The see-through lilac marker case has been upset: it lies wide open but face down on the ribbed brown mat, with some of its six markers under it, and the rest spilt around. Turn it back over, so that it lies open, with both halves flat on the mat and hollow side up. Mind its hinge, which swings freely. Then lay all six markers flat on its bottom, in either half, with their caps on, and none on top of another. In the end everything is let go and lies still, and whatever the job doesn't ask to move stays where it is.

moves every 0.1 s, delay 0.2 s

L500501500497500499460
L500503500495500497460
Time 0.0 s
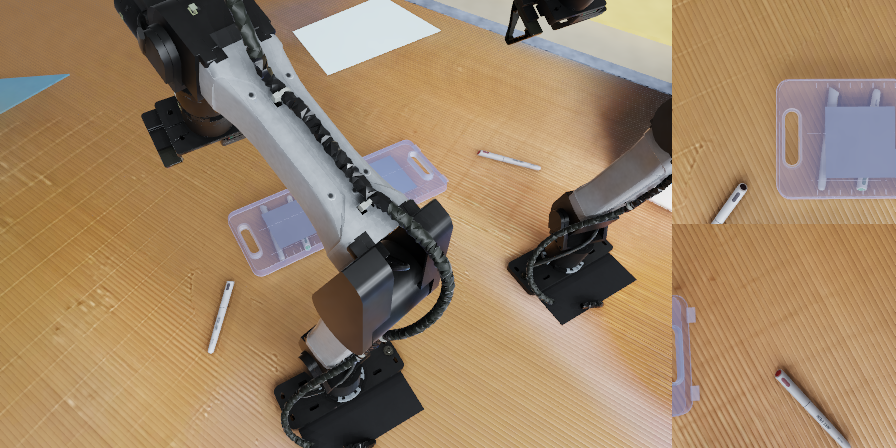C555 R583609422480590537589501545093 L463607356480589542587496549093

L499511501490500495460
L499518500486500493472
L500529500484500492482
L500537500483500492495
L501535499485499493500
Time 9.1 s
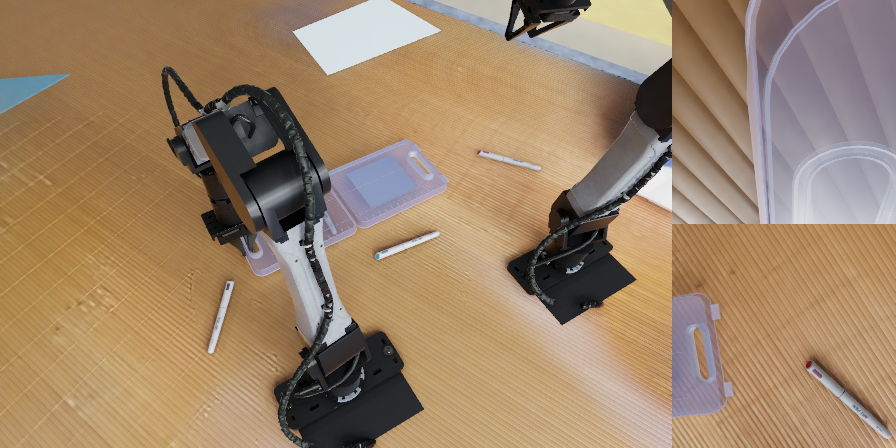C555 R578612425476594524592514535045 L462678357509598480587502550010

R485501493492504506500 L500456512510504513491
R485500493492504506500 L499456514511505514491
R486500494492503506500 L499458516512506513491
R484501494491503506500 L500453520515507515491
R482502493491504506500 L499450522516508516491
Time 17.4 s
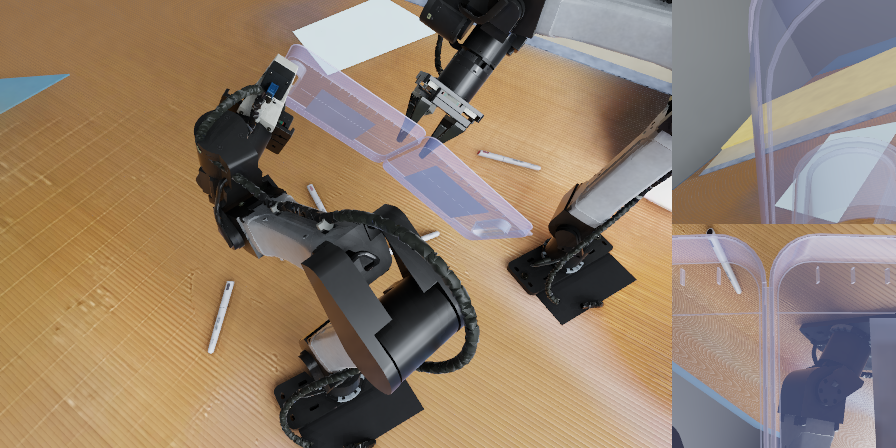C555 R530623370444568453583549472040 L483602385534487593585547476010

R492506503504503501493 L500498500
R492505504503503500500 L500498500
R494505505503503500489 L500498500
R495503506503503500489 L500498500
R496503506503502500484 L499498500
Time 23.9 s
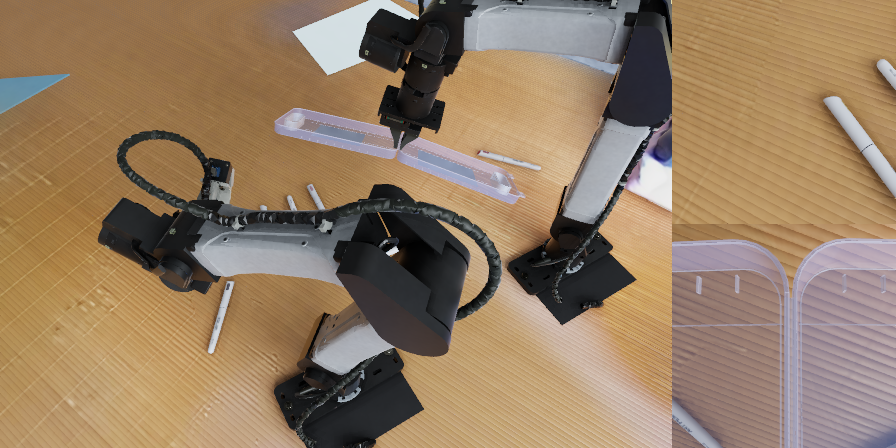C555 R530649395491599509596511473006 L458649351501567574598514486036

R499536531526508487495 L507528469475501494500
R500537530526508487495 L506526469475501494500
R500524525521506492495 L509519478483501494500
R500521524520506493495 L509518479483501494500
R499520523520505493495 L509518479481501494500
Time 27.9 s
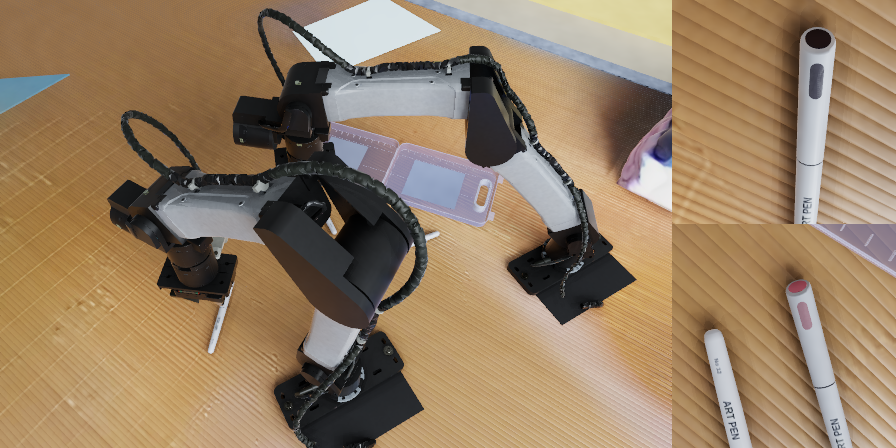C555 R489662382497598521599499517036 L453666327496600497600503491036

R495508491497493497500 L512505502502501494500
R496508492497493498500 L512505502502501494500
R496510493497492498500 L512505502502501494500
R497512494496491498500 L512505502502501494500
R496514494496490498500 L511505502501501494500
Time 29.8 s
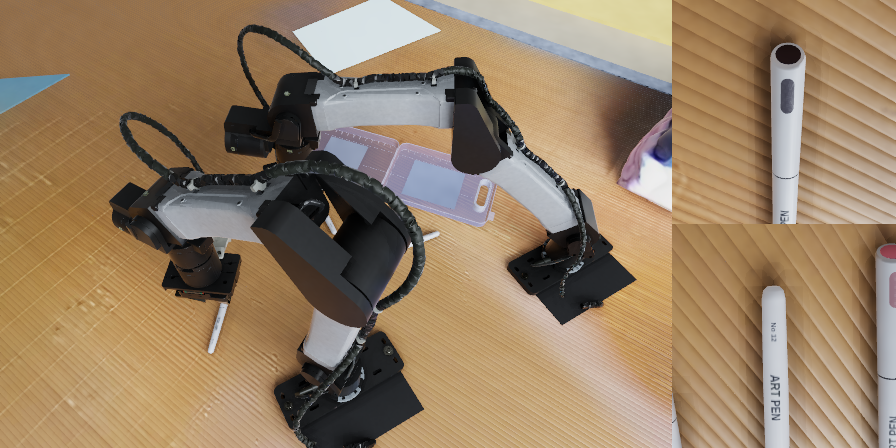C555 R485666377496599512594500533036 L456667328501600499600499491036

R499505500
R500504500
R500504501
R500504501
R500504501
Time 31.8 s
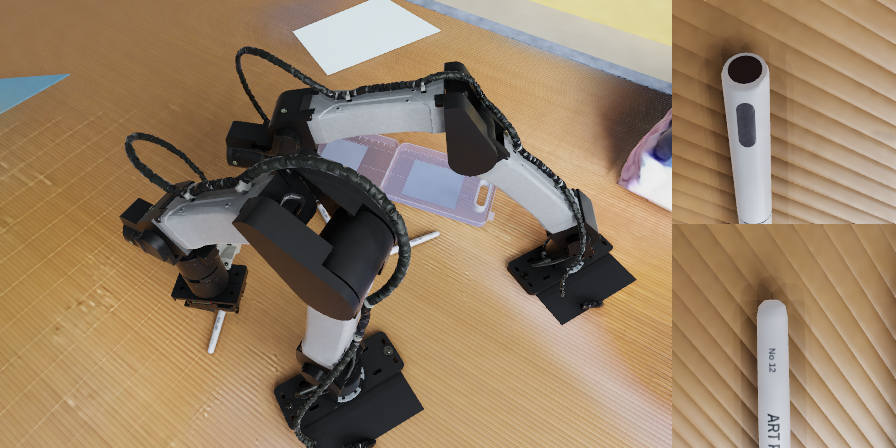C555 R484674377497599511594499534036 L457674327505600498599495489036

R497519501 L493513504
R498519501 L492511504501500503500
R498520501 L492510504501500503500
R499520501 L493511504501500503500
R500520501 L495511503
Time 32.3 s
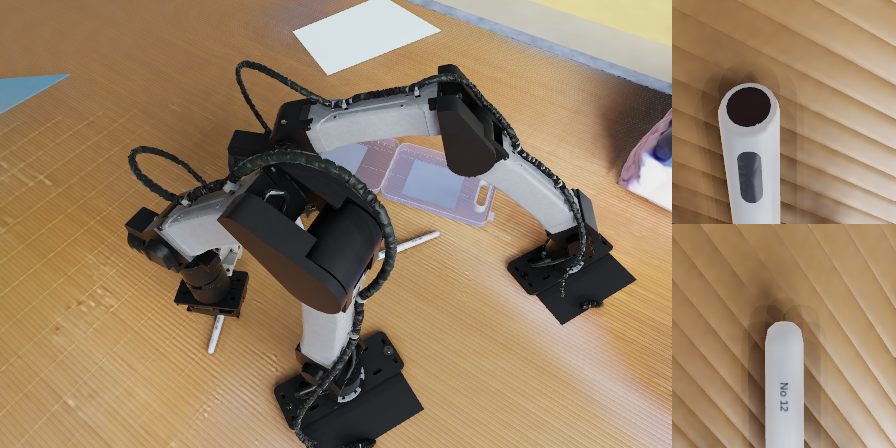C555 R484679377496599512594500534036 L457680327504600498599496489036

R500521501 L495510503
R500521501 L495510503
R500519501 L495508503
R500518500 L495506502
R500517500 L495503502
R500500500500500500500 L500500500500500500500
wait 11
R500500500500500500489 L499500501500500501489
R500500500500500500489 L498500501500500501489
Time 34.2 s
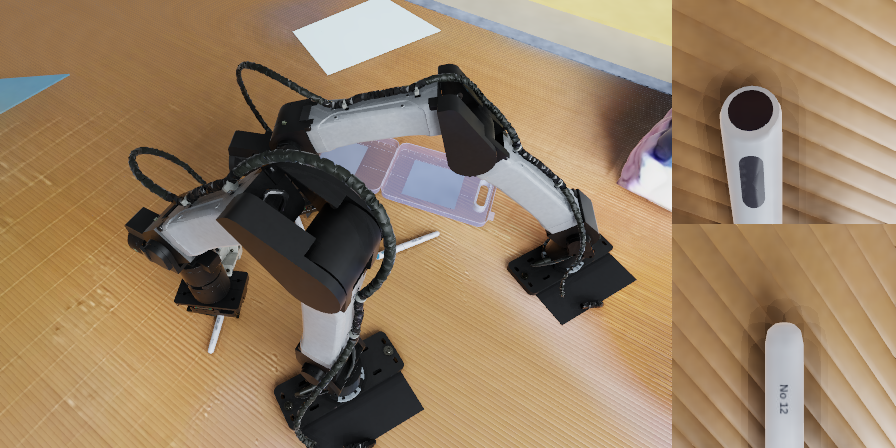C555 R484679377496599512594500534036 L457680327504600498599496489036

R500500500500500500482 L499500501500500501482
R501500500500500499488 L499499501500500501488
R501500500500500499487 L499499501500500501487
R501500500500500499493 L499499501500500501492
R501499500500500499495 L499499501500500501494
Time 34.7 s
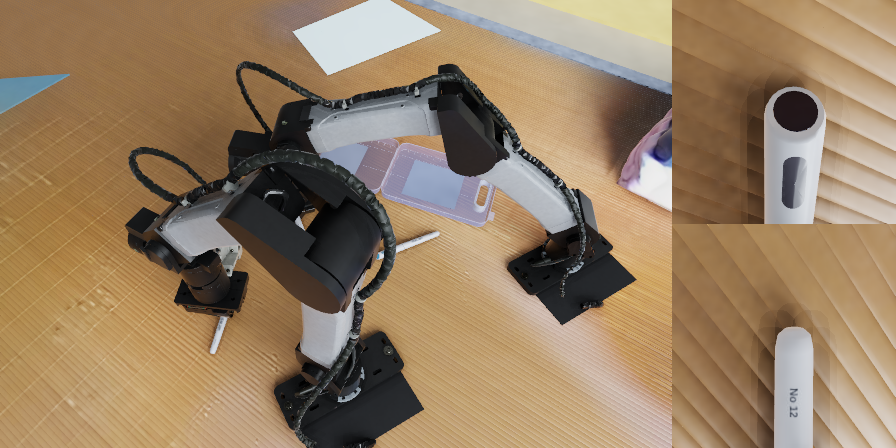C555 R483679377494599512594501534014 L457680327504600498599496489013

R501498500 L499498501500500501495
R504488501 L500487503500500501495
R507476502 L501477505
R520463509500493499490 L506463516501495501490
R532450516500487501490 L509454526503489502490
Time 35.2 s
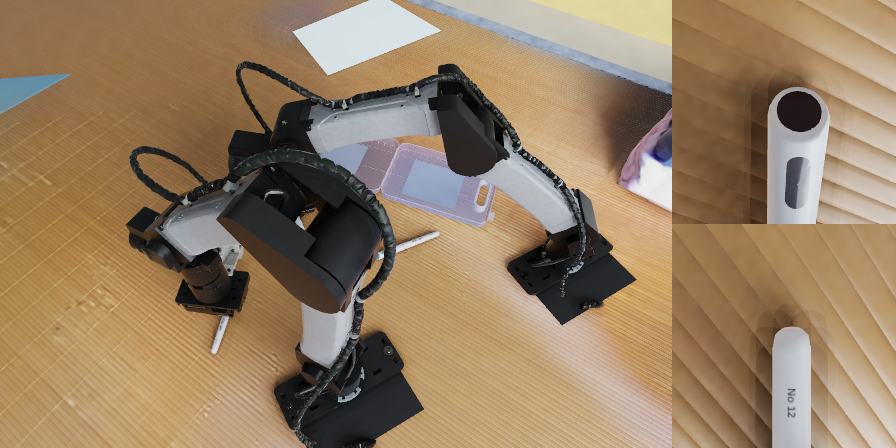C555 R483679377495599512594501534011 L458679327505600497599495488012

R541448521500483502490 L514460530503484502490
R540450522501482504490 L518469528503480500490
R535460520501481504490 L519476526502478499490
R521476511501485503490 L512482518502481499490
R522483511501485503490 L510482523503481500490
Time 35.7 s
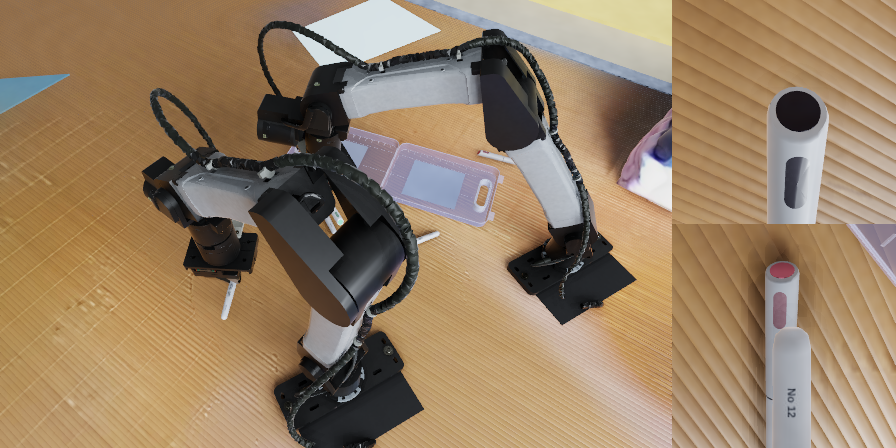C555 R499666385496599510587498548011 L463666339503600500600497499012

R526484513501485503490 L512482528504480501490
R535481517501484503490 L515480536504480501490
R522477516501488506490 L510484528504483501490
R521479516501487506490 L509487528504482500490
R524485515501486505490 L512490530503481499490
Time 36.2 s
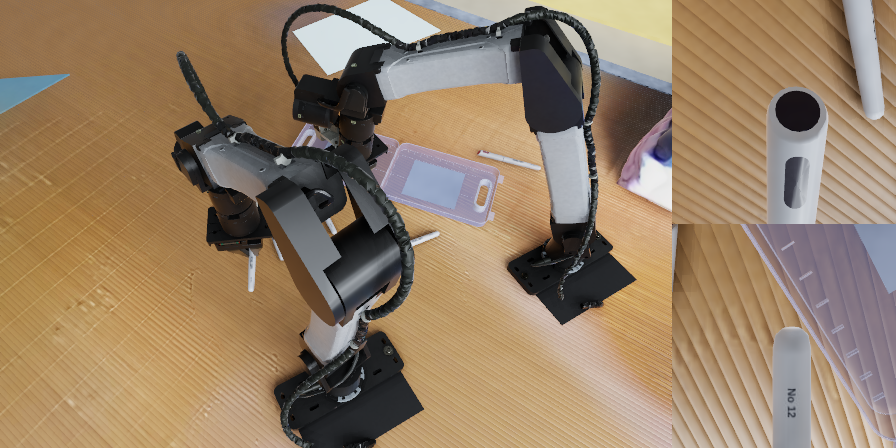C555 R513663390497600508579497561011 L470661349503600503599496515012

R533489516501484504490 L516489538503480499490
R525488513501488504490 L511490532503484500490
R523487514502487505490 L510490532504483500490
R524490515502485506490 L511491533503482500490
R533493516501484504490 L514491540504481500490
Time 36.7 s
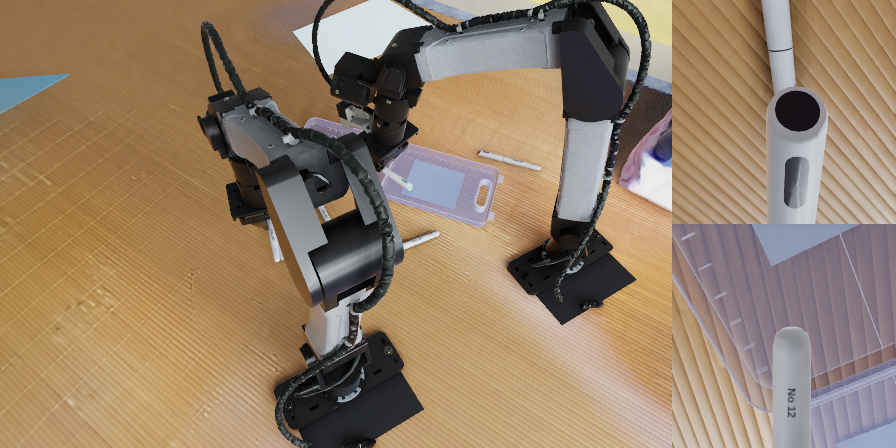C555 R524662396496600507571498570011 L476659359504600505595494530012

R524491514501487504490 L510492533504485500490
R522493514502486505490 L509493533504484500490
R524498514502484505490 L510493537504483500490
R531501514501482504490 L514494544505482500490
R522497513502486504490 L511495534504486500490
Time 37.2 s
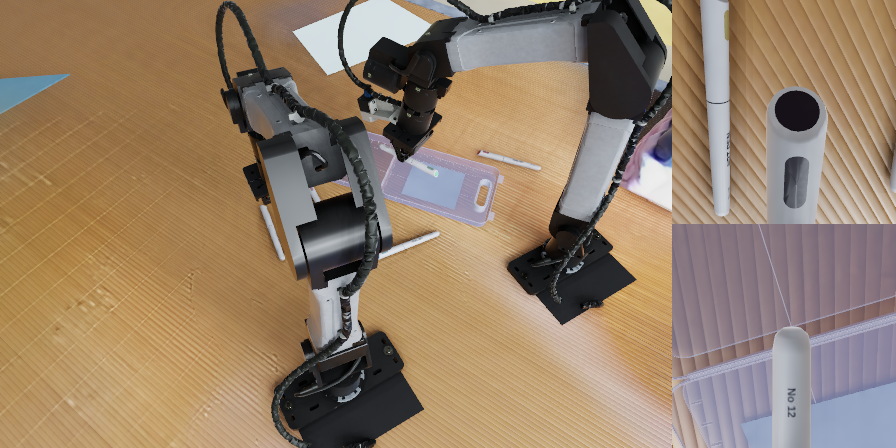C555 R537664402494600505559499581011 L483657371505600507588492546012

R519500513502484505490 L510496534504484500490
R520505513502482505490 L510495539505483500490
R527511514502480505490 L514496546505482499490
R523512514502484504490 L518498548505482499490
R514511510503488505490 L517500548505480498490
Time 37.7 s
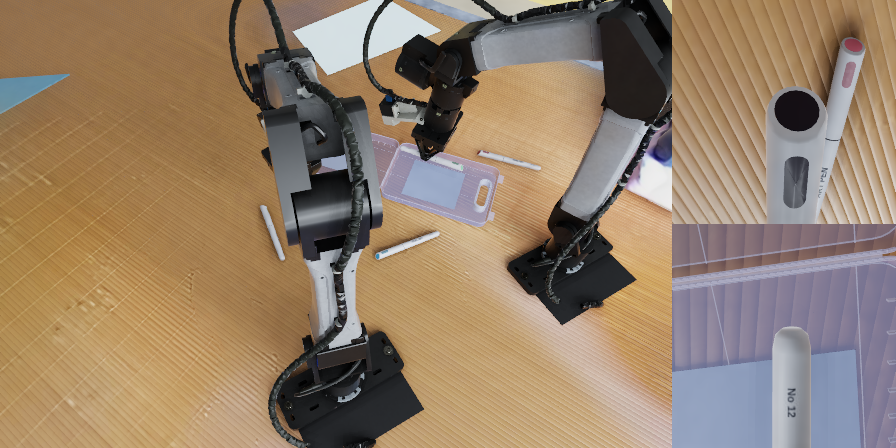C555 R551669408494600503546501589011 L490658384506599509580490559012

R506510509503492506490 L517500548506480498490
R502509507503494506490 L517502549506479498490
R500507506503496505490 L517503549505479497490
R498507505502497504490 L518504549505479497490
R496506503502498504490 L517507548505478496490
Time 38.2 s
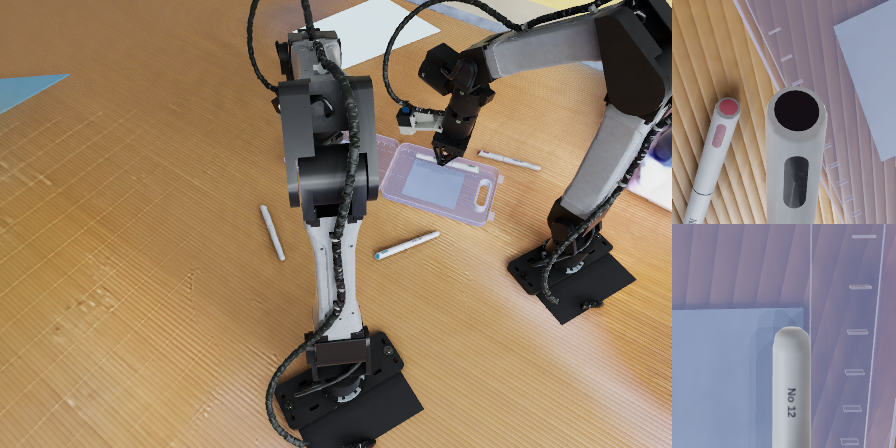C555 R557675411493600502537500593011 L499660400508599512567486573012

R496505503501499503490 L518509546505478496490
R497506501 L516509543505479496490
R497503501500500503514 L516513543504480496490
R498502500499500502505 L515515543504480496490
L512515538504483496490
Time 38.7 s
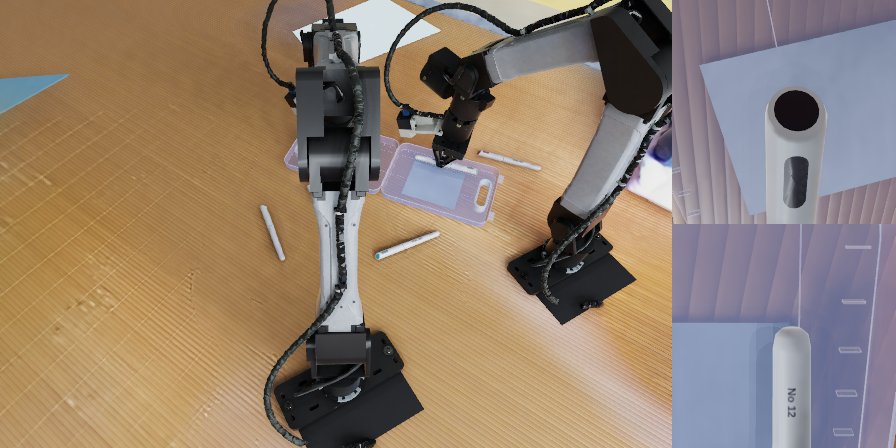C555 R557677411491600504536499593012 L506664414510598515550482585012

R498499499499500502504 L511519533504488498490
R498499499499500502508 L509521529503492499490
R499489499499500502505 L506520526504495500490
R500480499 L504520521504496501490
R507467501 L501514515504497501490
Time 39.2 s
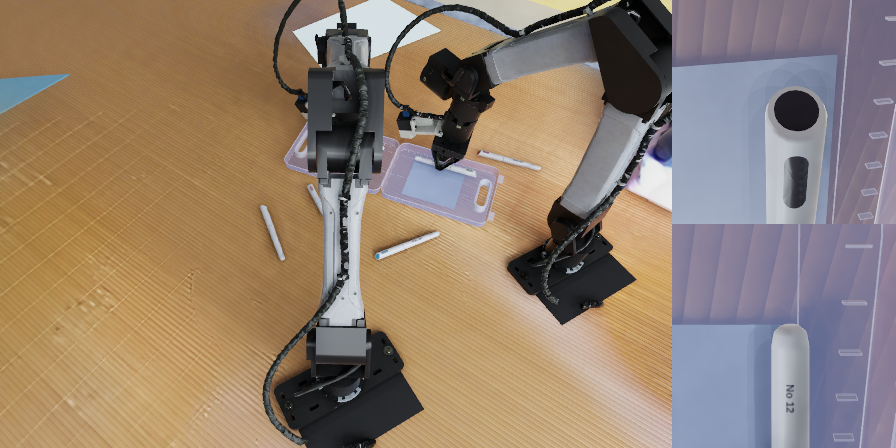C555 R557678412491600504536499593023 L512673424512598517536480591012

R513455503500499501500 L499509513504498502490
R514455502 L498508510503498502490
R523462499499498500514 L497508508502498502514
R533470495497498498514 L497508506
R535476495497498497508 L497507505
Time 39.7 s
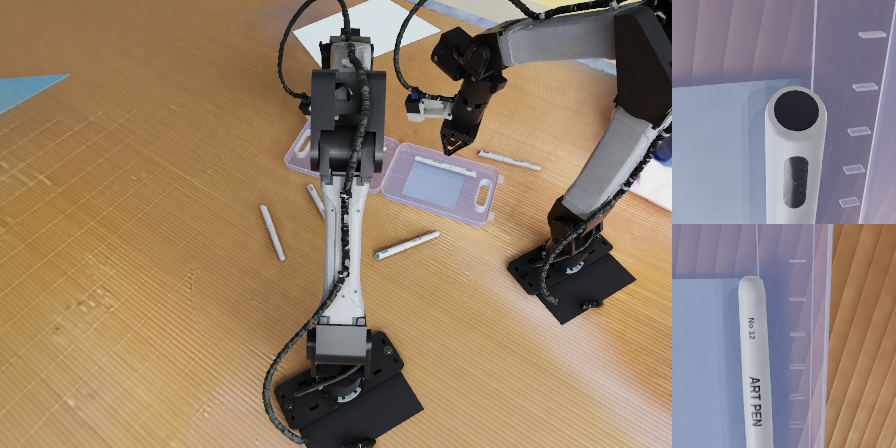C555 R561668414491599505537499593026 L513676427512597520535477591012

R536480497498497497500 L497507505
R538483498499496498500 L497506505
R536487499499497498500 L497506504
R538493498499496497500 L496497503
R539500497498495496500 L496488502
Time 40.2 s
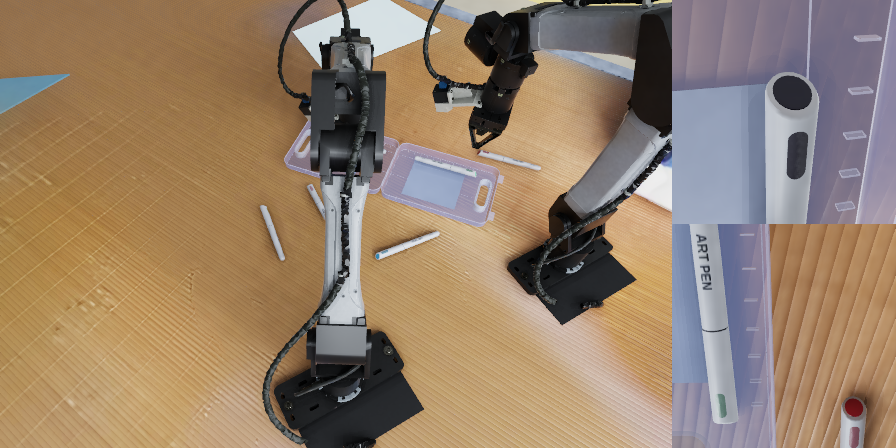C555 R575663415495600502538501593037 L513676428512597520534477591024

R536503496498495496500 L496484501
R531508495498496496500 L492473494500504503500
R523512495499495496500 L489464487500509504500
R518514496499496496500 L487458483500512505500
R511508499500497497500 L485454477502515505513
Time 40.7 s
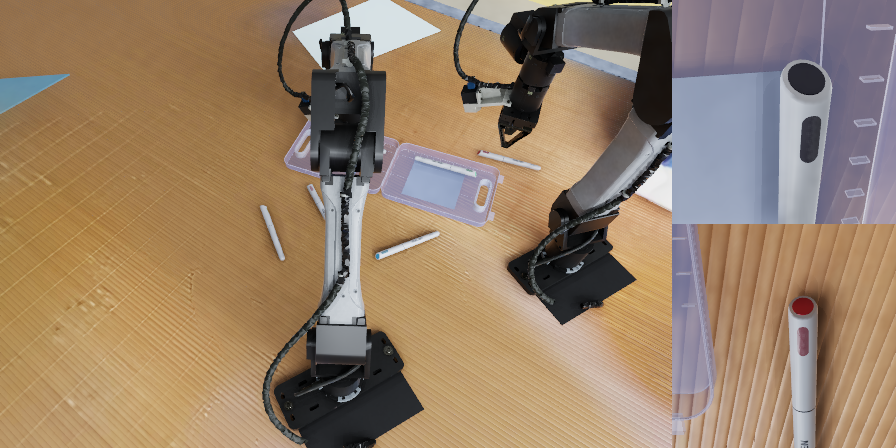C555 R589665415499600499537501593037 L513675426512598517536480591024

R506503502 L480457471502517505513
R503500501 L476466467501517506506
R502500499 L474478463499517506500
R502500499 L475486461498518506500
R502500499 L475490459498518506500
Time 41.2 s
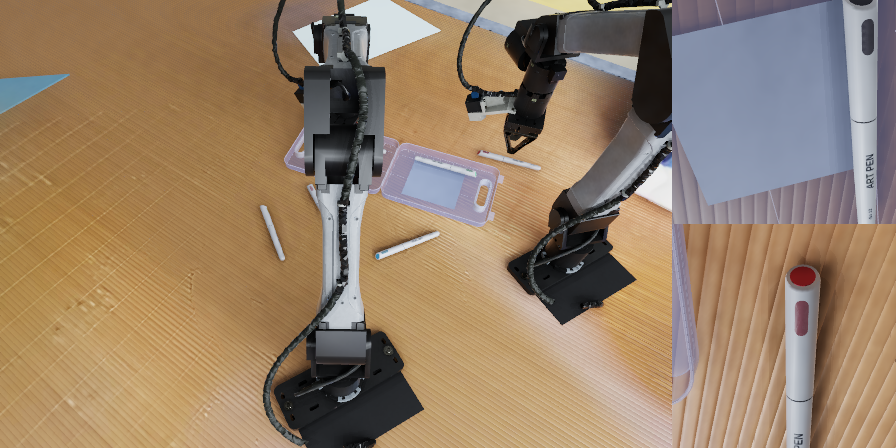C555 R592667415502600499534501594037 L509663413512599512555484582037

R502500498 L480489474501514505500
R501500498 L479491476502514506500
R501500498 L479494475502516507500
R501500498 L477498470501516507500
R501500498 L479495482502512506500
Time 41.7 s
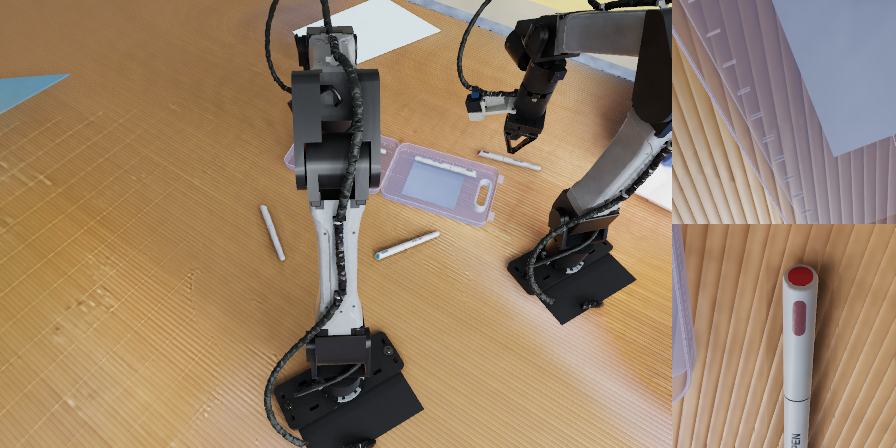C555 R592667415502600499534500594037 L505663399511599504569489572037

R501500498 L480496489503512506500
R501500498 L482499491503513507500
R501500498 L483502488502512507500
R501500498 L483500490503511506500
R501500498 L484497495504509506500
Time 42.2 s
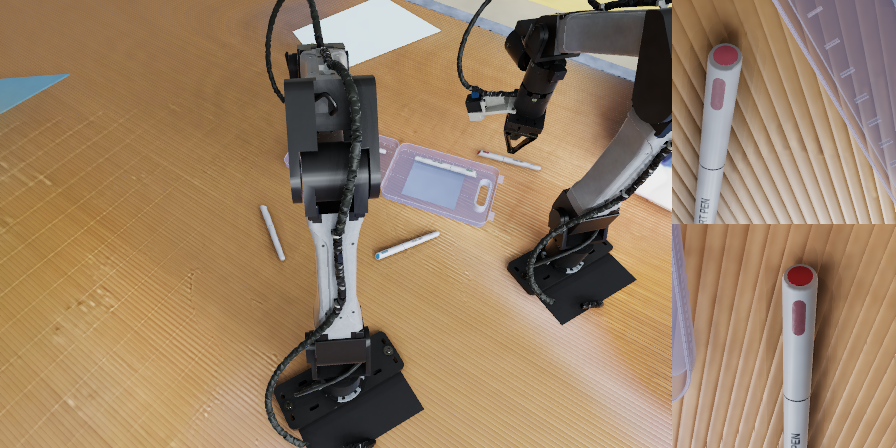C555 R592667415502600499534500594037 L501665389509600498580494560037

R501500498 L485495499505507505500
R501500498 L487496501504507506500
L487499502504507506500
L488500501503507506500
L488501501503508506500
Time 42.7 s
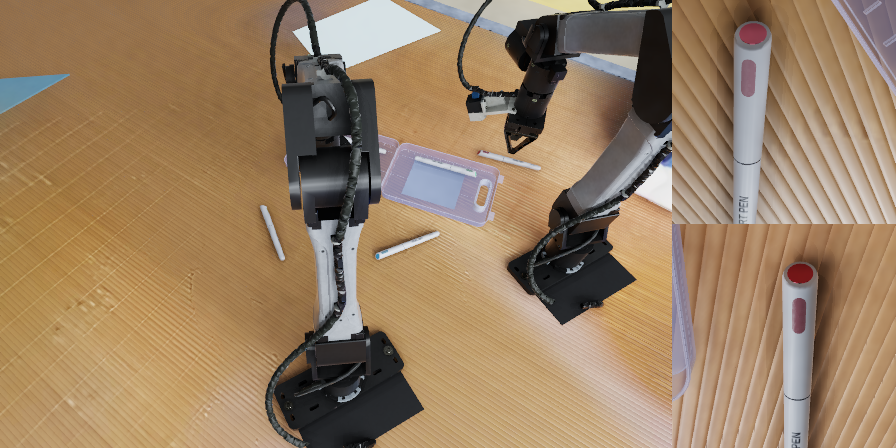C555 R593667415502600499534500594037 L499667385507600497587496550037

L488499502503507505500
L489497504503505505500
L490496505503502505500
L490495505504501504500
L491495505504500504500
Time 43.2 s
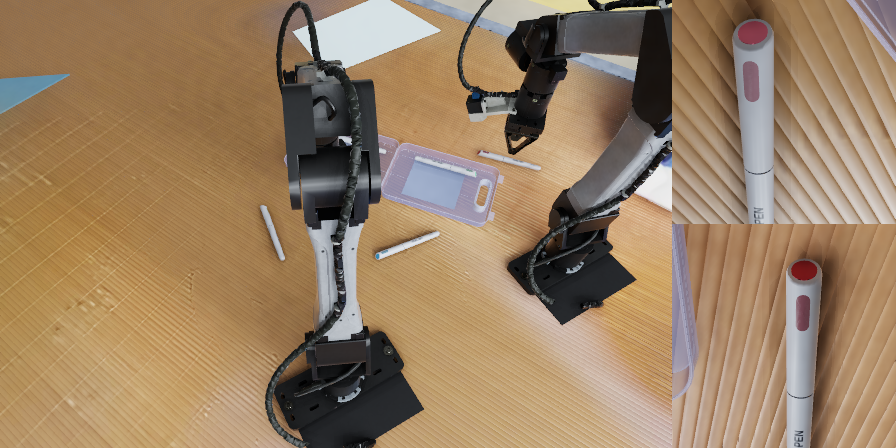C555 R593667415502600498534501594037 L498669384505600495590498543037

L491495505503500504500
L491495505503500504500
L491495505503500504500
L491495505503500504500
L491495504503499504500
L491495505503499504500
L492495504503499503500
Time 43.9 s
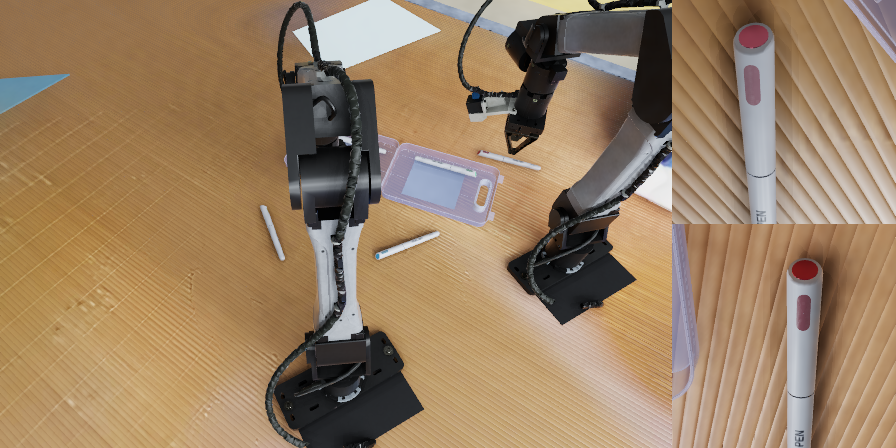C555 R593667415502600498534501594037 L498669384504600496591498542037

L493495504503499503500
L493495504503499502500
L493495504503499502500
L494495504503499502500
L494495504503499502500
L494495504503499502500
L494495504503499502500
L494495504503500502500
L494495504503500502500
L496495503
L497496502
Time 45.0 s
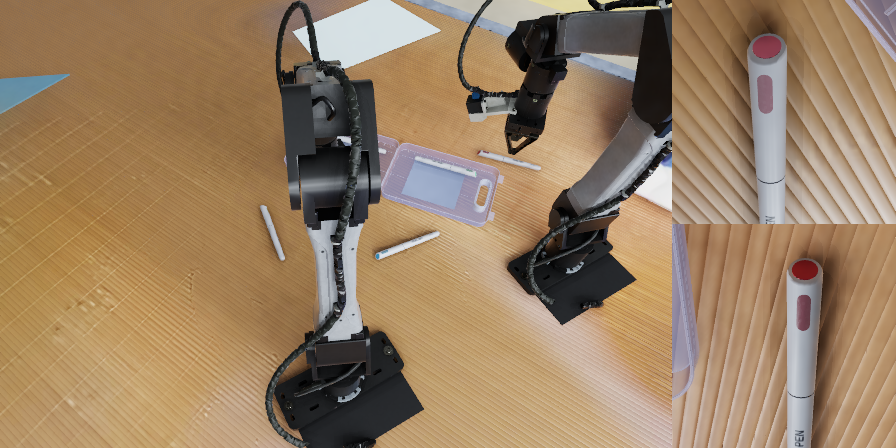C555 R593667415502600498534501594037 L497669384503600497590499543037

L497497502
L498497502
L498497502
R499506502500501500500 L497504501
R499515504500502500500 L495513500
R499522504 L495521499
R499525506501503500500 L496522500
R498524507501503500500 L497522503
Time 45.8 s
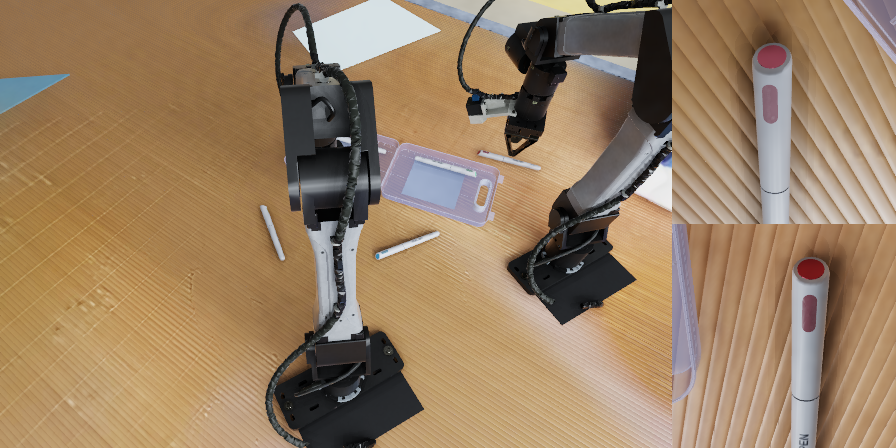C555 R593670414502600498534502594037 L496672384502600497590499543037

R498520509502502501500 L497520504
R498518510502502501500 L497521503
R498518508 L497522502
R498518507 L498523501
R499517506 L498522500
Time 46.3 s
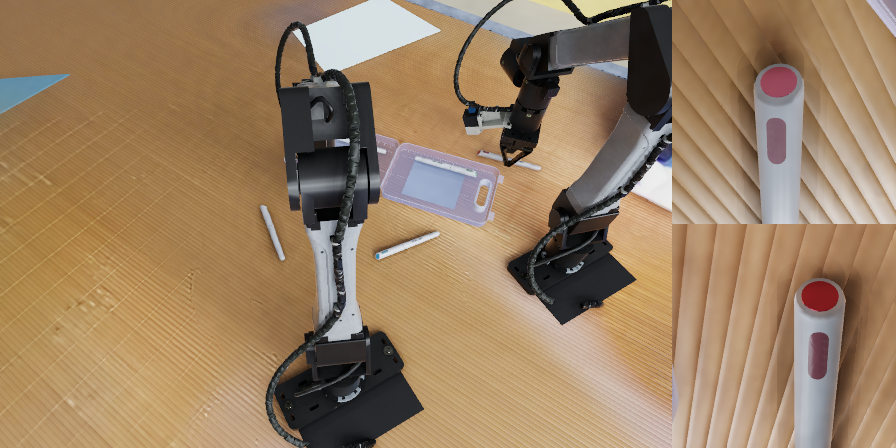C555 R593677414502600498535502594037 L496677384502600500590498543037

R499516506 L498521500
R498516506 L498520500
R499514505 L498519498
R499513504 L498517498
R499512505 L498515498
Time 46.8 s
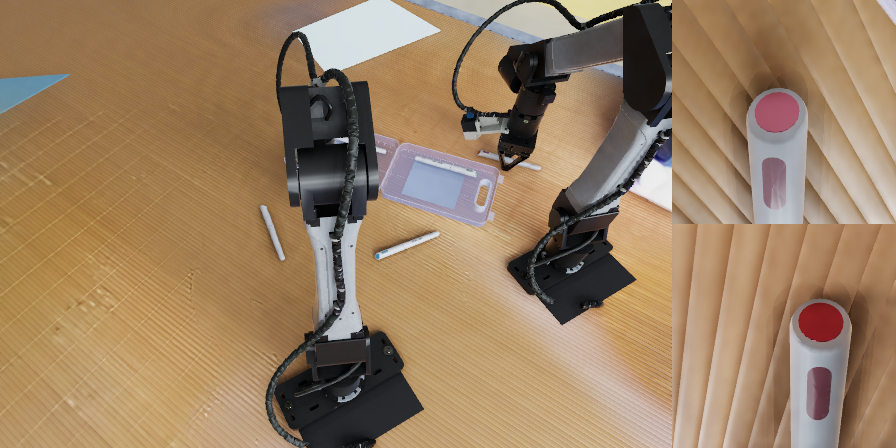C555 R593679414502600498535501594037 L496680384502600500590498543037

R499510504 L498514498
R500500500500500500500 L500500500500500500500
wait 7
R500500501500500500489 L500501500500500500489
R500500501501500500489 L500500500500500500489
R500500501500500500482 L500500500500500500482
R500500501500500500487 L500500499500500500488
R500499501500500500486 L500500499500500500487
R500499501500500500492 L500500499499500500492
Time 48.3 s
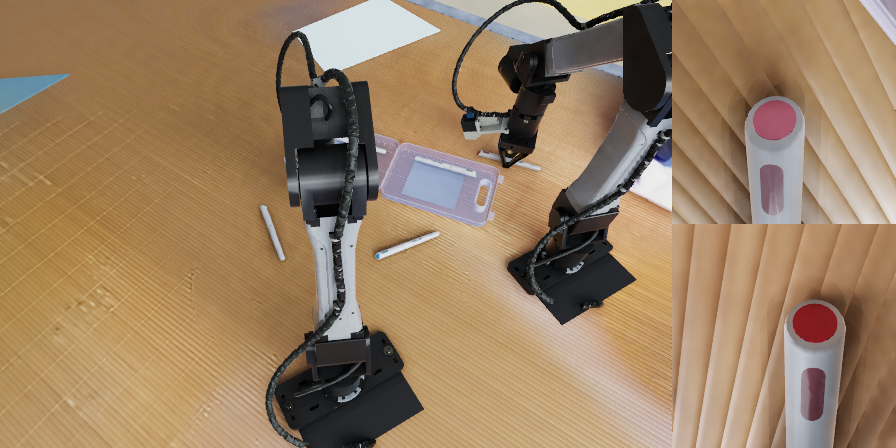C555 R593679414502600498535501594015 L496680385502600501590498542015

R500499501500500500495 L500499499499500500494
R500498501 L500499499499500500495
R498488500 L501489500499500500495
R496477499 L501479501
R483462492 L504467508499494500490
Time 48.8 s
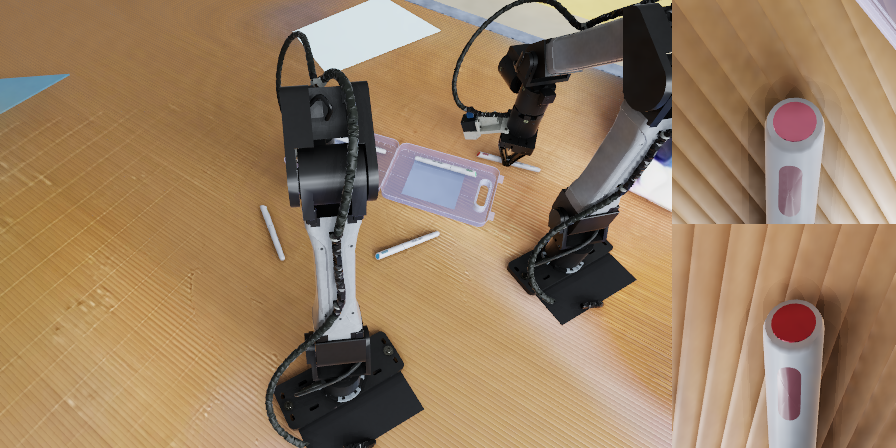C555 R593679414502600498535501594011 L496680385502600501590498542012

R471451487 L507459515500487500490
R463458479 L510463518500483500490
R464470474497503499490 L512473514498481500490
R468481473496506499490 L514484509495482500490
R467487474496506499490 L513493510493481499490
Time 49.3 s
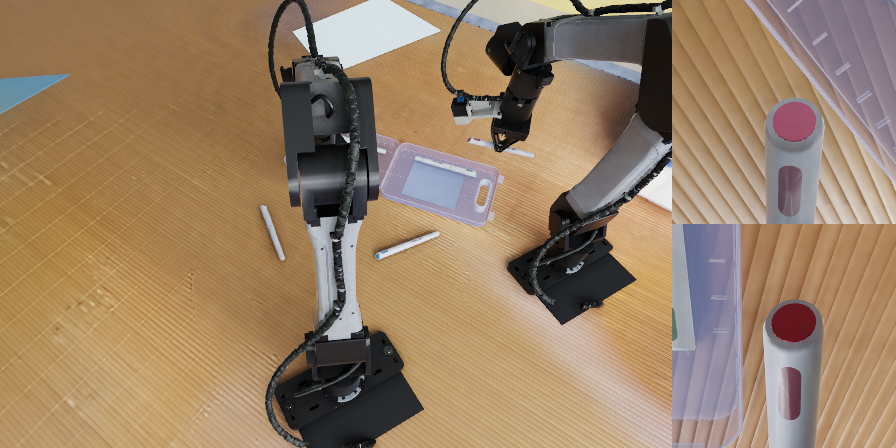C555 R582665411501600502531498595011 L496666393501600506585495553011

R465488478499506499490 L513497513493481500490
R463489480500506500490 L513498515494481500490
R462494481500506500490 L514500516495481500490
R462499482500507500490 L513503517495481500490
R462503482500507500490 L513505517495481500490
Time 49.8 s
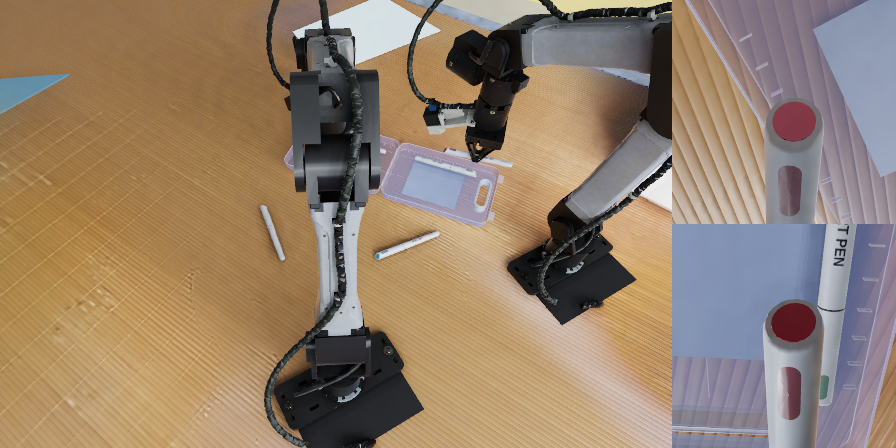C555 R569663401503600499531500595011 L500663400502600505573496568011

R462511484500507500490 L513509517495481501490
R461515486501506501490 L513511515495481501490
R460518489501506502490 L513513515495482501490
R464522492502505502490 L512519516495479501490
R469525495502505502490 L513525518495477501490
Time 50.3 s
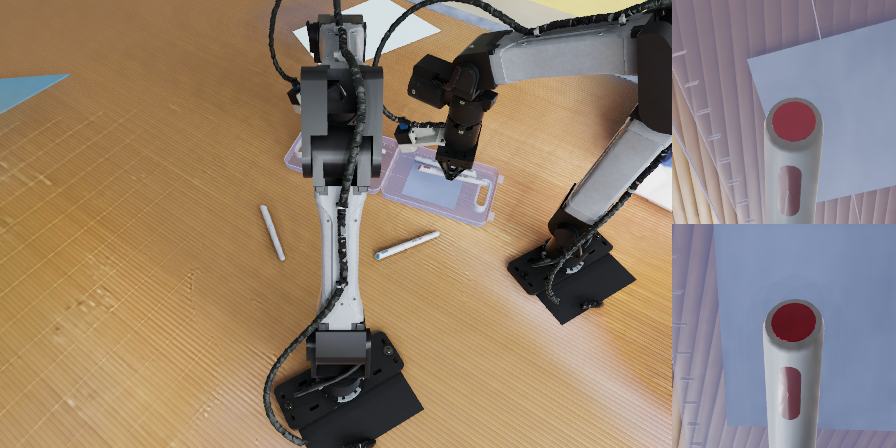C555 R556667392505600498532500595011 L505664410502600504557496582011

R476524499502505503490 L511530514495481501490
R484524500501504502490 L510532510495486501490
R490519500501503502490 L507529504496491501490
R492515500 L505525505498494501490
R494510500501501501514 L504520504499497501490
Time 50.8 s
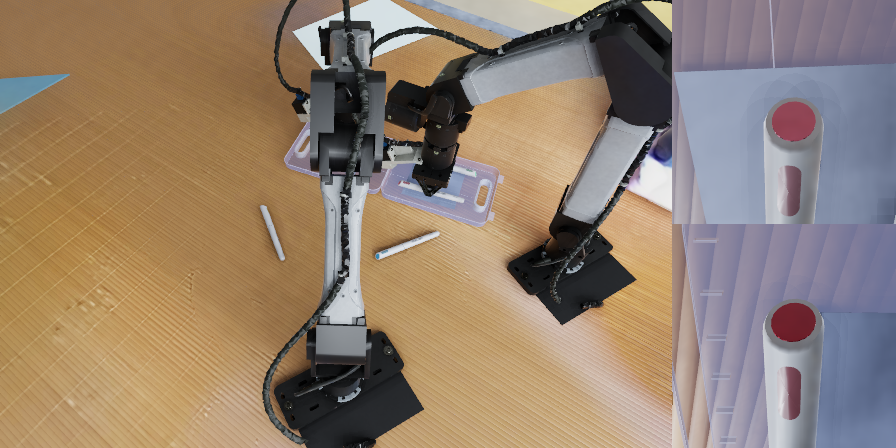C555 R548676390504600499536500593011 L508673417501600500538499593011

R495507500500501500505 L504519501
R496505500500500500511 L504517498497499502514
R497505499 L504516496496499502500
R497493498 L504514495496500501510
R497482496 L503513495496500501500
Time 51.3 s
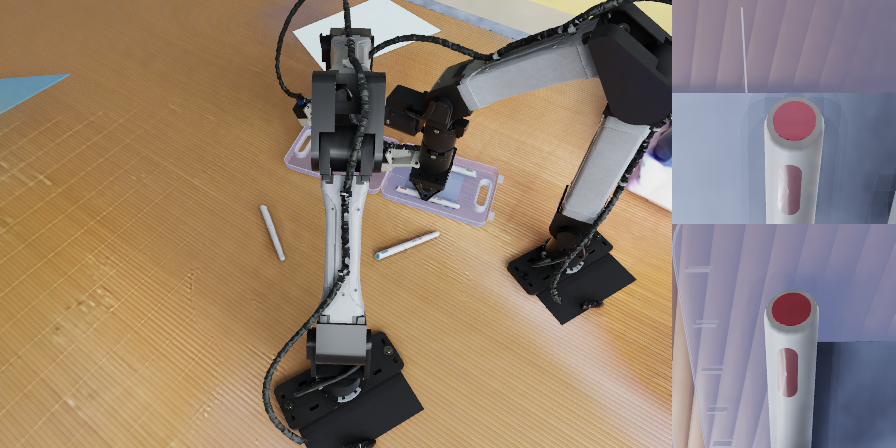C555 R547677390502600500537499593021 L508675419501600503535497594018

R493468488500493499500 L502502493496500501500
R489455482500486501500 L501490491496500501500
R487458476500482501515 L494479484496504501500
R491468473500480499515 L488469479497508501500
R495480473499481497508 L486462476498511501500
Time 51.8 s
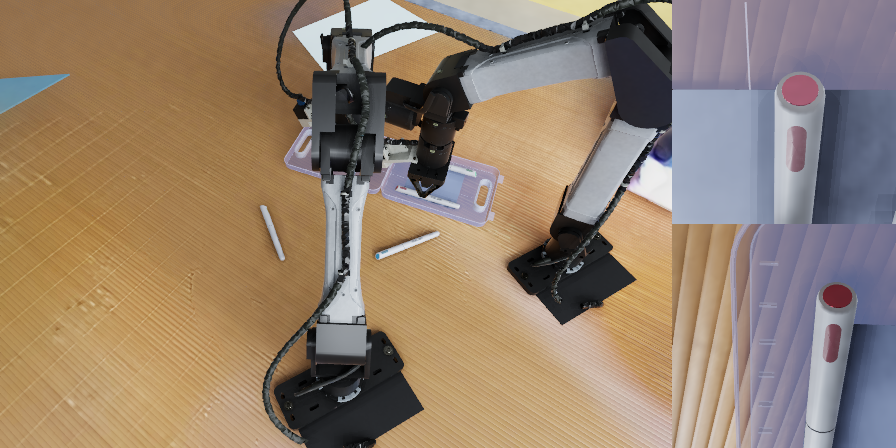C555 R544669387501600500529499596026 L509675418501600502535498594024

R495487472499482497500 L479462469499514501513
R492488472499482499500 L474468464498516501513
R489489472500482500500 L472477461497517501507
R487493473500482501500 L471484462497518501500
R487496474500482502500 L472488463498518500500
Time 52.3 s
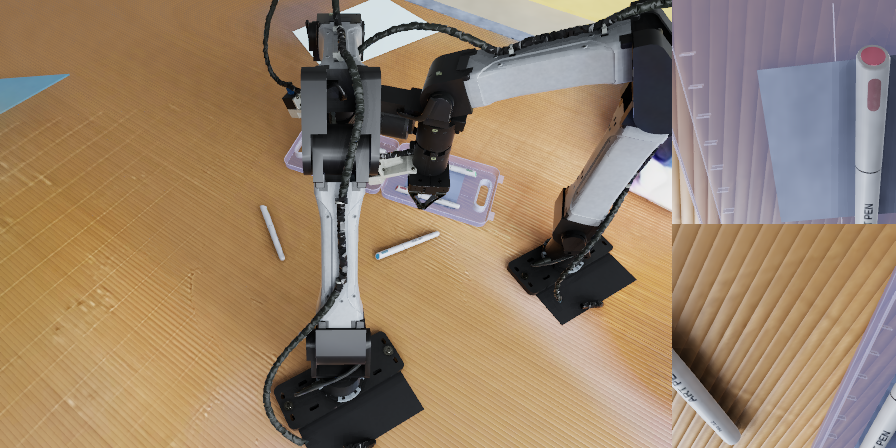C555 R541663375504600500505500600037 L502664409501600501548498588036

R487499475500482501500 L473490465499518500500
R487503478500482501500 L472492467501518500500
R486507481500482501500 L472494468501519500500
R486510483500482501500 L473496469501519500500
R487512487500483501500 L473499470502519500500
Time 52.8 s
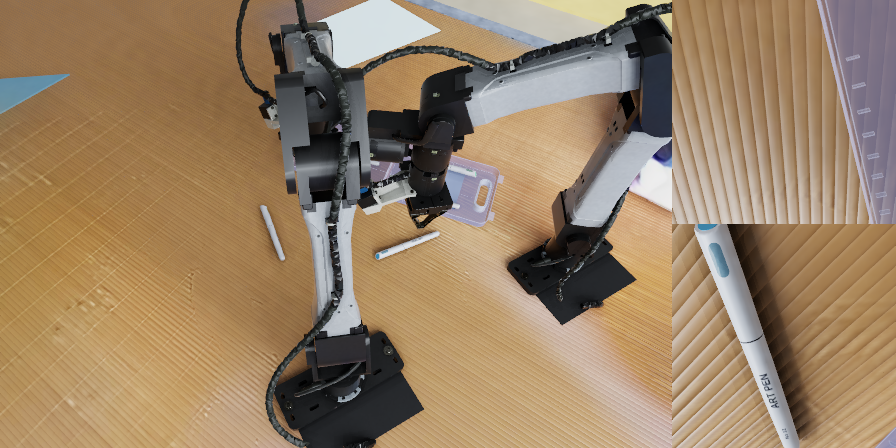C555 R538663364503600501480500598037 L489661392502600498564501577036

R490513491500484501500 L473503469502520500500
R493514494500486501500 L475504471502520500500
R496512496500489500500 L483501483502516500500
R496509496500493500500 L486503488502515500500
R496506497500495500500 L489505489502515500500
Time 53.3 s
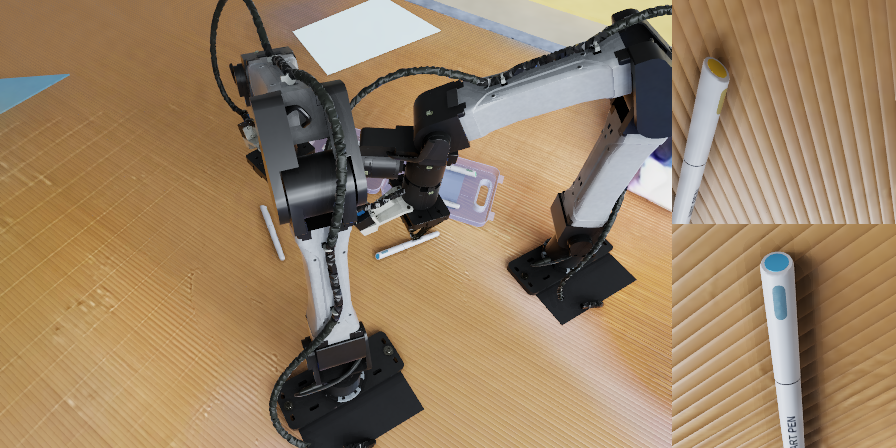C555 R536666361502600501465499594037 L479662379502600497577500564036

R497505498500497499500 L489507486501514500500
R498505498 L489504488501512500500
R498505498 L491502492502511500500
R499505498 L494501495502509500500
R498505498 L496502496502509500500
